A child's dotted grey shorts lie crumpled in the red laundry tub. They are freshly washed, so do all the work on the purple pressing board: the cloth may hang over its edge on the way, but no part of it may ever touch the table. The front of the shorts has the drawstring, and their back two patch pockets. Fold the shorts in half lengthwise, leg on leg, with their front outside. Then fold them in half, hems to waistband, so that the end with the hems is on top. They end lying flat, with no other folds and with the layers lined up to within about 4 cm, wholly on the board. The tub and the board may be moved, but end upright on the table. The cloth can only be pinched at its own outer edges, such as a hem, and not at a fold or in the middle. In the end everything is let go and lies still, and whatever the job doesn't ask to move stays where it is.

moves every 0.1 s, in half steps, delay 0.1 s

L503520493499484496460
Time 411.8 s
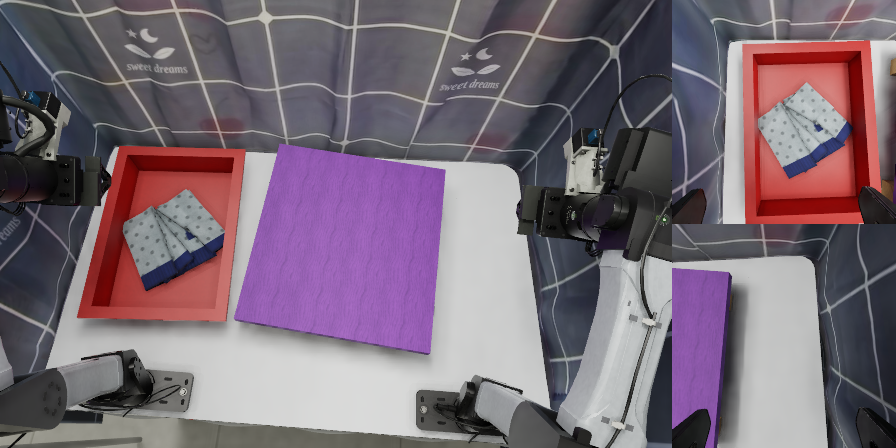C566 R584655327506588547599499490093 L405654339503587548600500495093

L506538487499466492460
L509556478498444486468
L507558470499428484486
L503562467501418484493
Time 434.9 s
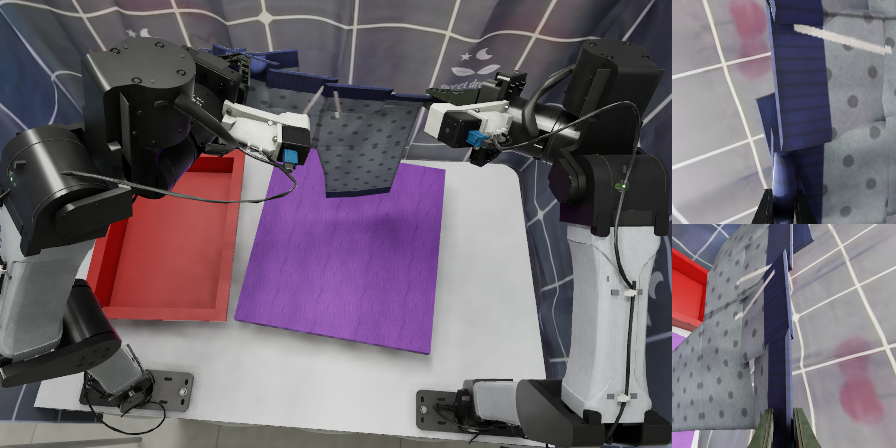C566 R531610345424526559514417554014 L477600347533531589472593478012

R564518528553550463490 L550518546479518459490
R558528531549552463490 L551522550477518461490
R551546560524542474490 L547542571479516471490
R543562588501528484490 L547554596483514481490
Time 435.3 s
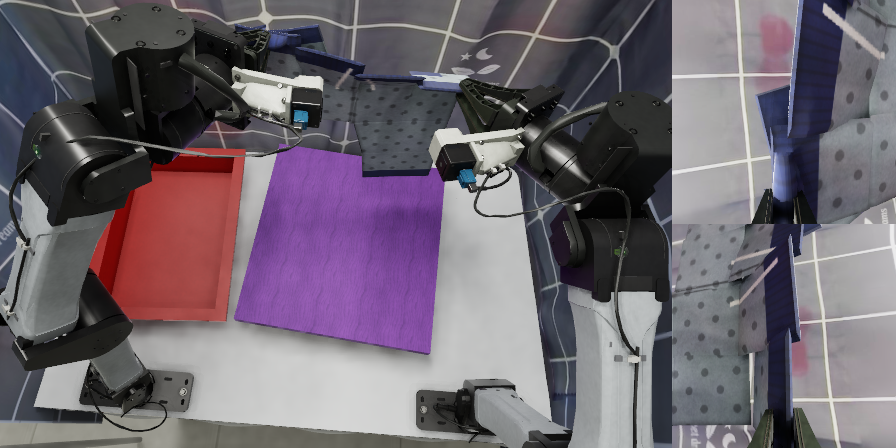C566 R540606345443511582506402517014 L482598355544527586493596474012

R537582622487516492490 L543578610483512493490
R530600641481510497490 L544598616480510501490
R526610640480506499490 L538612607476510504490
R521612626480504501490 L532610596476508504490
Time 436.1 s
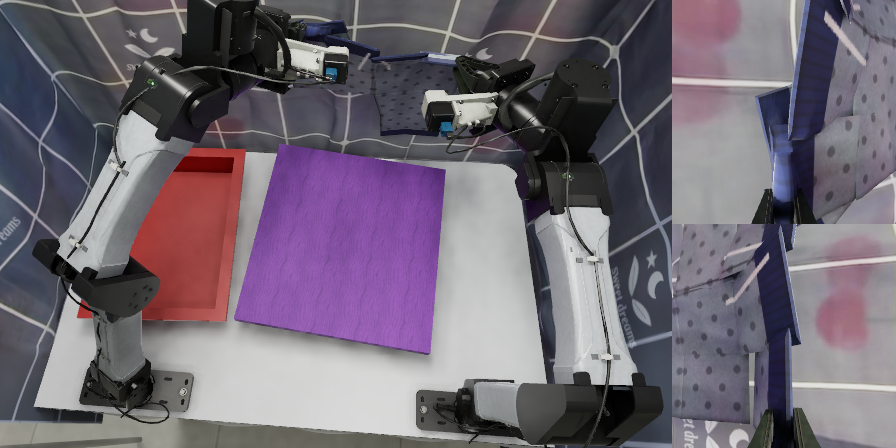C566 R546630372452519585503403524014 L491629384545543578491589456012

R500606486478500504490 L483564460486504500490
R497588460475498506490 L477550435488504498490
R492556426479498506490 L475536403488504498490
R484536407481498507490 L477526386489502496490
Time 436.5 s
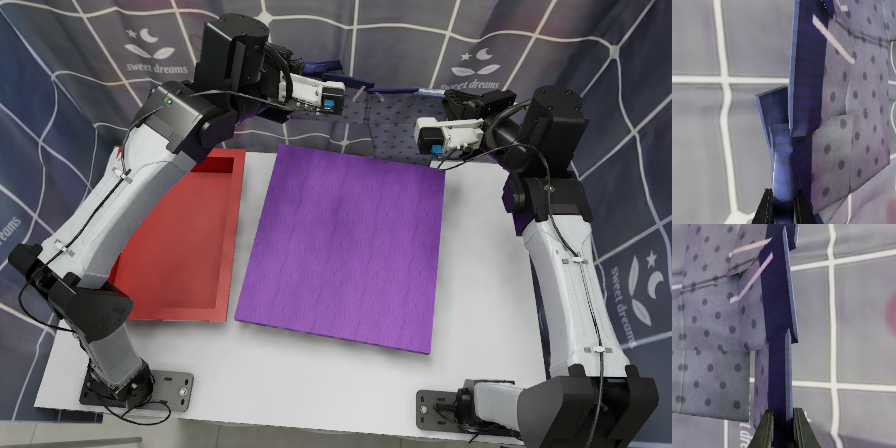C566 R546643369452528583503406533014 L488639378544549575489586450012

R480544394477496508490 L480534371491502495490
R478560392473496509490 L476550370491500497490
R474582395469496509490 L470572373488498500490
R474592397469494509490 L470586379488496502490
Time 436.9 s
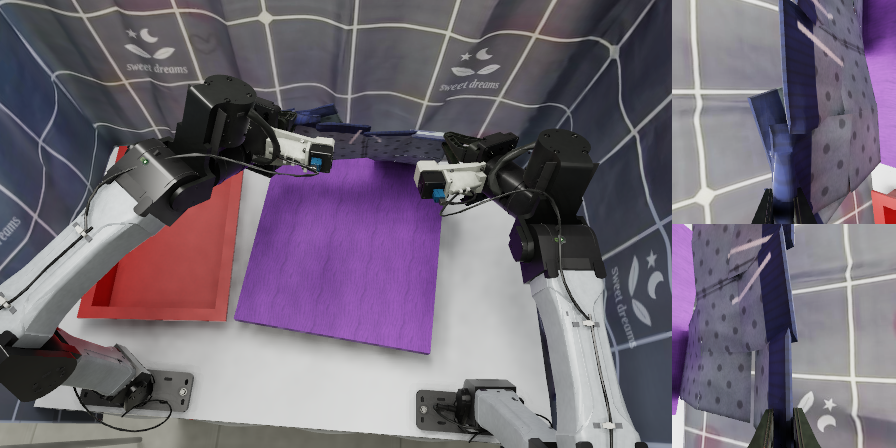C566 R544648348450535579504410543014 L486645354548551571488584448012

R477598398469494507490 L470592383488494502490
R477598398469494507490 L468594384488492502490
R475598399469494507490 L467592386490492500490
R477598398471494507490 L465592390490490500490
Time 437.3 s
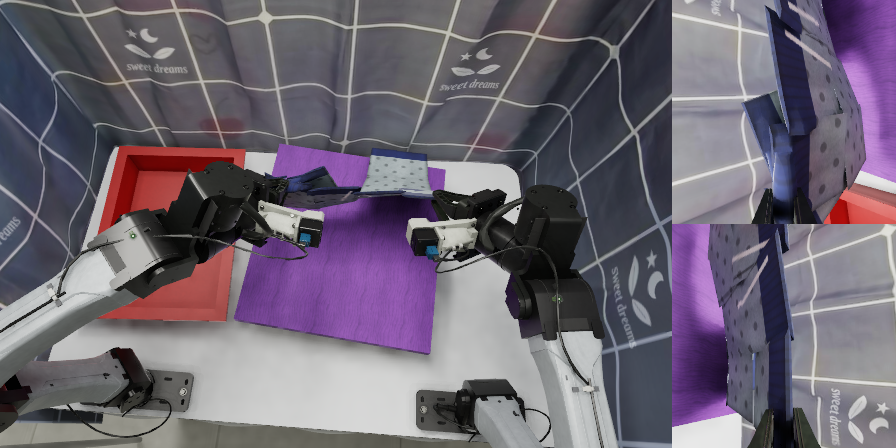C566 R541658332447543573504415553014 L483657335548555569486582444012

R477602400473496507490 L466596392490490500490
R480606404472496505490 L466600396492488501490
R483608412472498505490 L464604405492486501490
R484608419474500504490 L463604413494484501490
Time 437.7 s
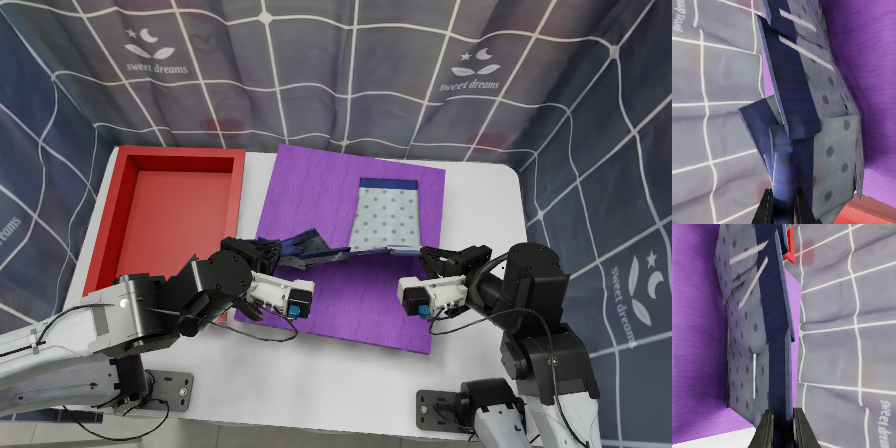C566 R537670313443549566503421561014 L480670314550557566485580442012

R487608425476502504490 L463604423494484501490
R490610429476504502490 L464604429496484501490
R495598448478506502490 L467588447496484501490
R498584464482508499490 L469574463498484500490
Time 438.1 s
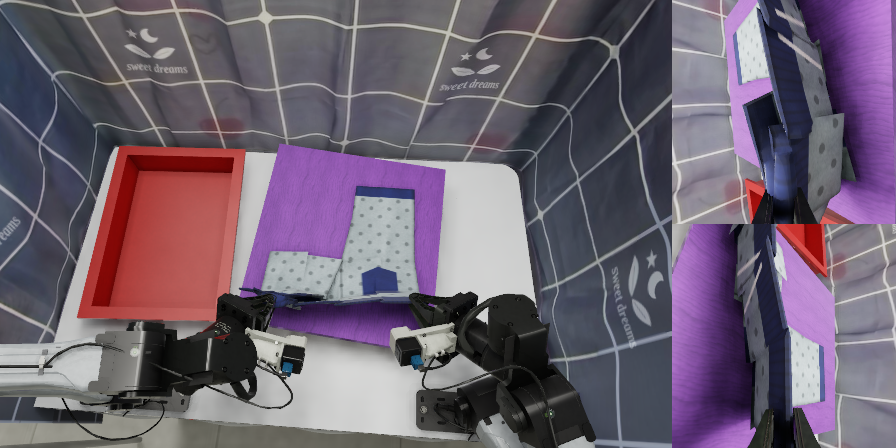C566 R533684297438551560500424565014 L477685297549558565485579441012

R504562485484510499490 L473556484496486501490
R506548497486510498490 L477548494495490505490
R505538505486510498490 L482542499495494507490
R503536504488506498490 L483542497493496509490
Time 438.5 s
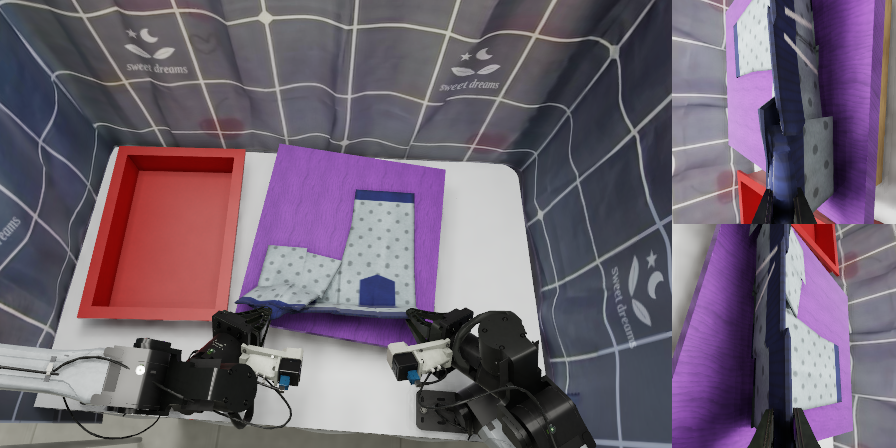C566 R534688295440552560502426567014 L476687295548555569491581441012

R500534502488504498490 L485542496494498511490
R500534502488504498490 L485542494494500511490
R500526502489502498490 L489538494495500509490
R498516502494502499490 L493526495495502507490
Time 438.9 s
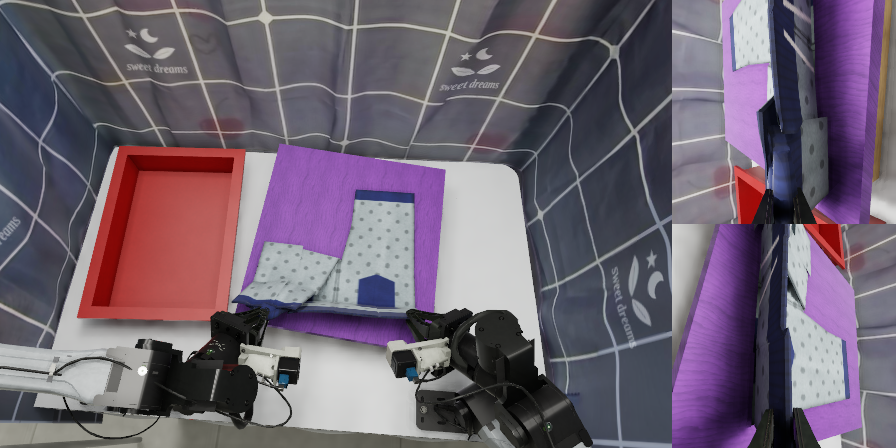C566 R534691295441554559503428569014 L474689296545556569491580441012

R498510500 L497514496
R498506500
R500504502 L502496502
R500504502 L501492504
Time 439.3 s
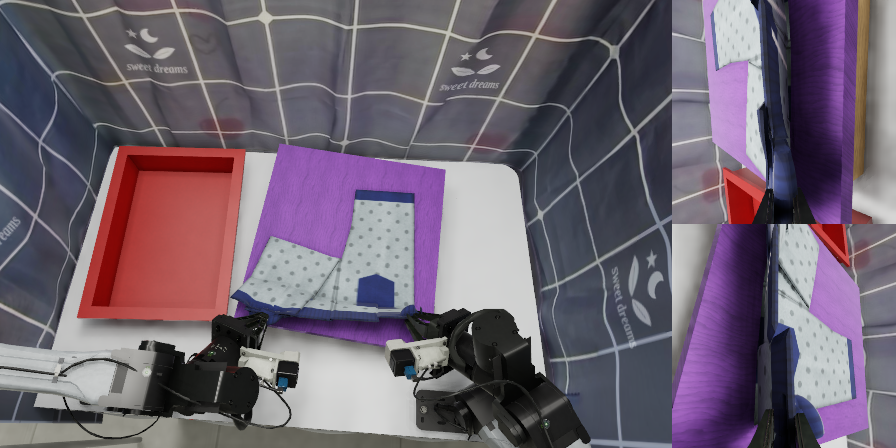C566 R534692295441555559503429570014 L474693294545560566487577438012

L501492504
R500504500 L501492504
L501492504
L501492504
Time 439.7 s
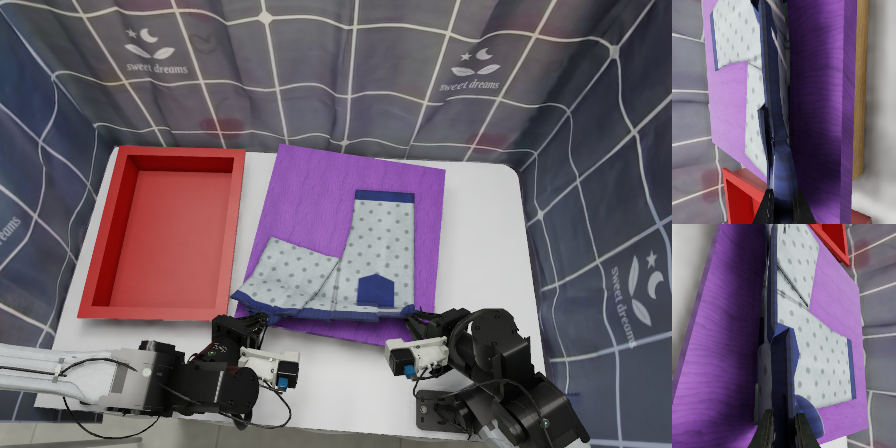C566 R534692295441555559503429570014 L474693294545560566487577438012

L500492502
L500492502
L501492504
L501494504
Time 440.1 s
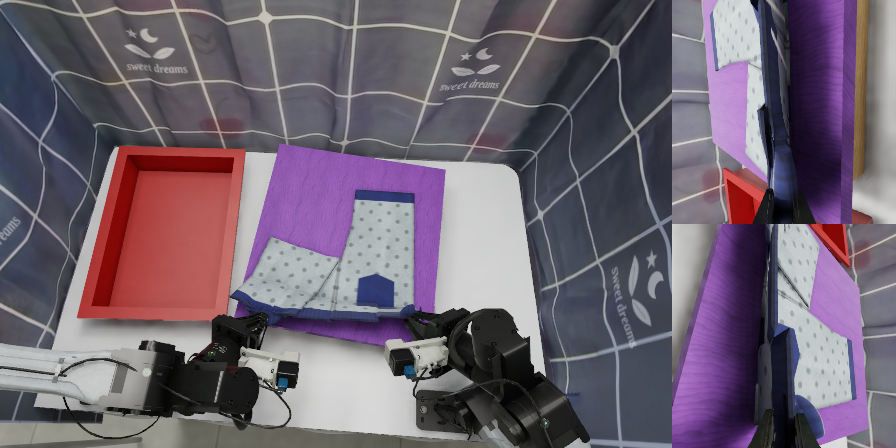C566 R533692295441555559503429570014 L474693294545560566487578439012

L502494502
L502494502
L502494500
L502496500
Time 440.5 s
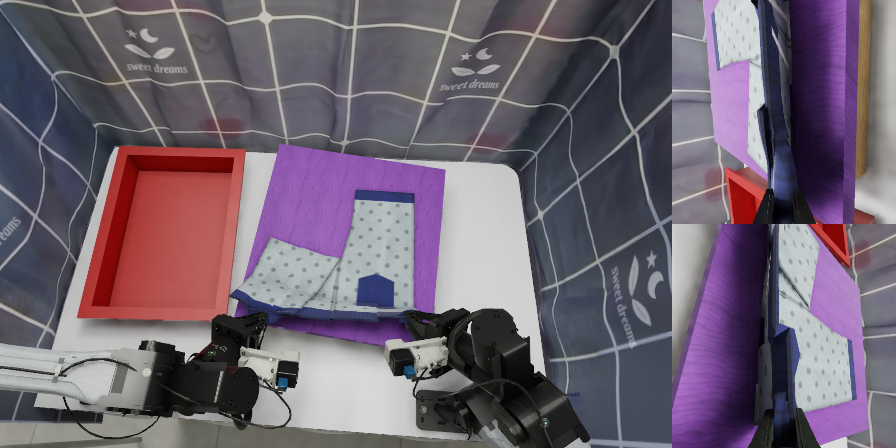C566 R533692295441555559503429570014 L474693295544560567487578439012

L502496500
L502496500500500498540
L502496500500500498540
L502496500500500498526
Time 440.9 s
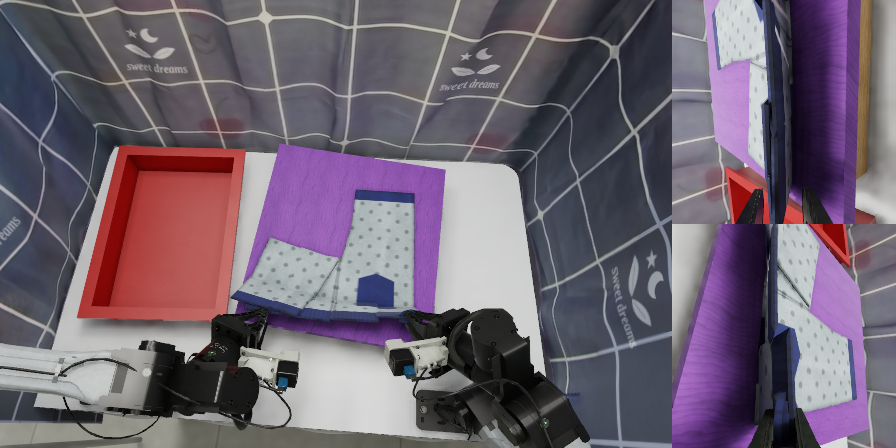C566 R533692295441555559503429570014 L473693295544559567487578439050

L502496500
hold
hold
L493488485487500506500
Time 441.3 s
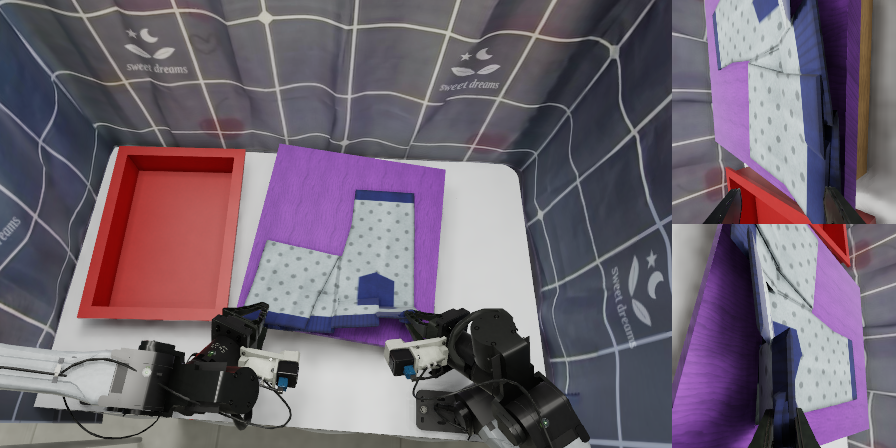C566 R533692295441556559503429570014 L474693295544559567487578439051

L486482468476500514500
R498476512489492486490 L484472464459496511500
R494450525479486471490 L486474466446492507500
R490416538470476454490 L483474483439484490500
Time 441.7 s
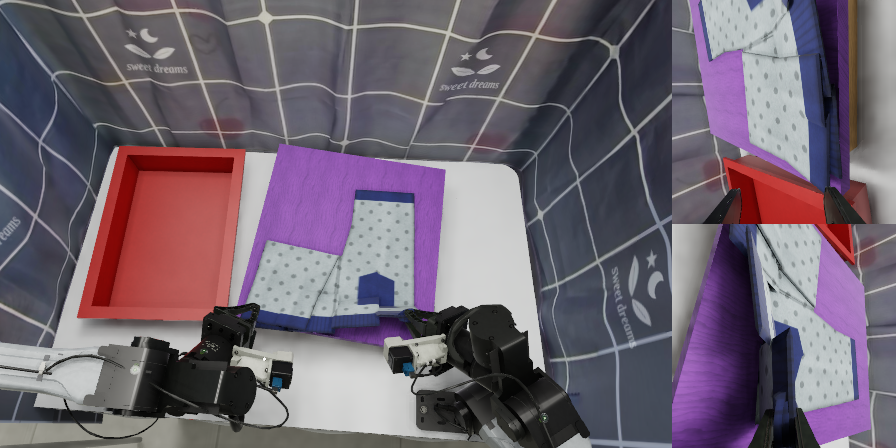C566 R534691297446566552497436577014 L469686292537571560481569430051

R483386545473468448490 L484472499439478476500
R476346565508466450490 L477470510438476470500
R475322581541464455490 L476464512437476466500
R483316578560464457490 L478462512441480461500
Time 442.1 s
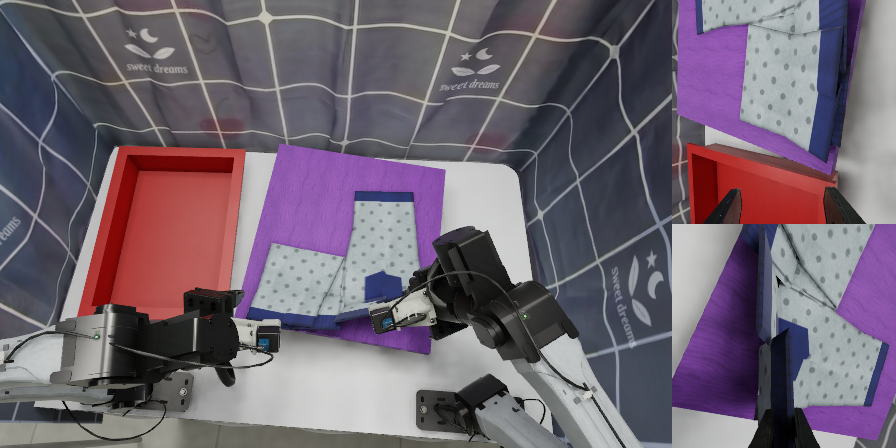C566 R531679302463588530470458586014 L465680297538579549502552415051

R491316579566468456490 L481462507444486459500
R497320578569476462490 L483458507453492451500
R501320577572482470490 L487452504462496445500
R506318570573486476490 L489446504469500438500
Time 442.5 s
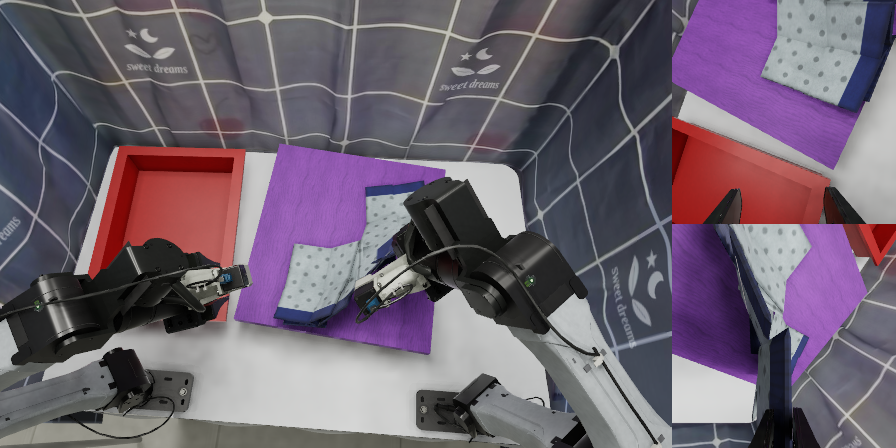C566 R527651316476583551444446563014 L457672305549577540533526409051

R509316563573488476490 L493438507475502435500
R510316559571494488490 L495432509485506434500
R513316555567498499490 L496424511497510432500
R514312548566500507490 L494420515508510430500
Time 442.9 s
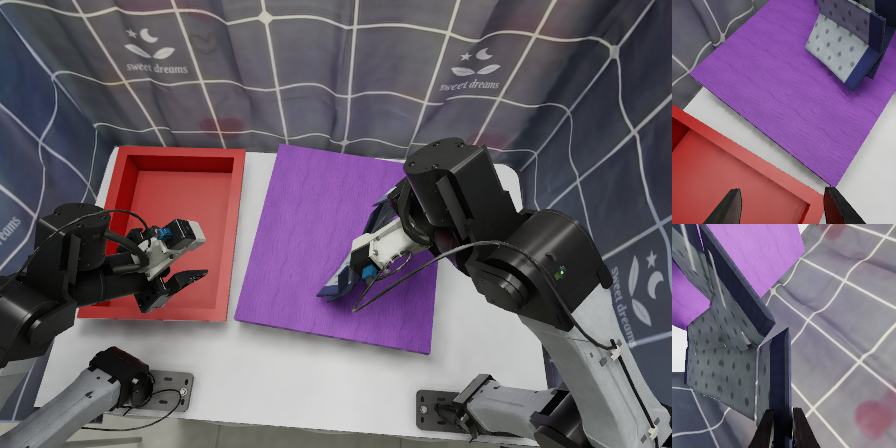C566 R525626327479564574437433540014 L450661313566560545551508414051

R516308544565500511490 L492418515517512430500
R520336533556500509490 L499442504512516441500
R524364522548502506490 L504464497504518451500
R523408506531500503490 L512488488494520466500
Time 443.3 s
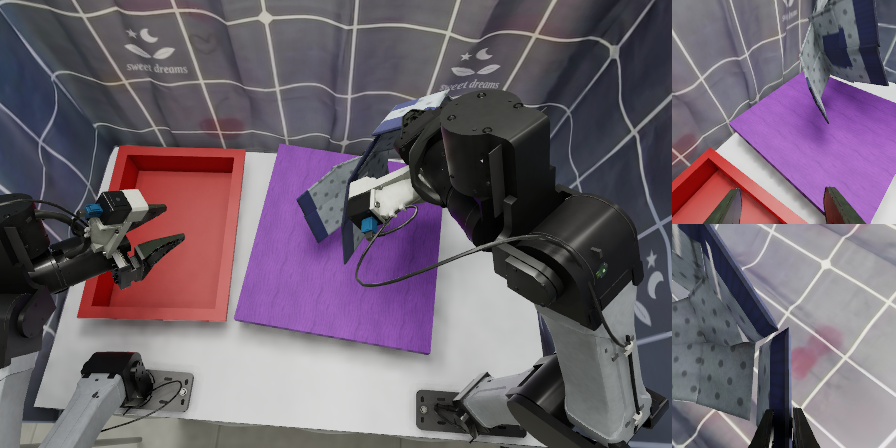C566 R523605334475543587441422522014 L446648319576534556556509418051

R524436496523502502490 L515504481488518476500
R523454490517502503490 L513514484487514484500
R522460488515502504490 L510516488488510488500
R522462486513500504490 L507516491488508492500
